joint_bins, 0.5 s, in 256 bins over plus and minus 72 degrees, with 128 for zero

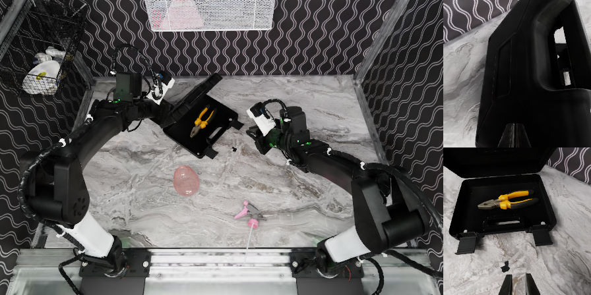R joints 19 88 46 8 -23 -14, 380 -100 136, 59 62 -51, 72 -69 -1, 11. L joints -10 98 74 -21 20 18, 454 164 172, 59 -45 -67, -60 -80 1, 4. Camera -102 -22 852, 51 2 -86, 0 -100 -2

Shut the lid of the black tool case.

128 128 128 128 128 128 29 120 135 128 124 121 126 9
